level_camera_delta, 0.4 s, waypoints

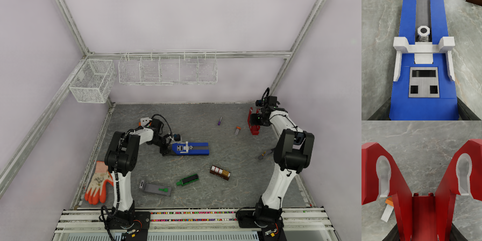R 446 789 625, 1 87 49, 100 0 -2, 49. L -42 857 479, 70 71 0, 0 0 -100, 72. Camera 881, -1 78 63, 100 1 0

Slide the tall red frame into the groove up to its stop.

R448478456501454501458 L500500500500500500460
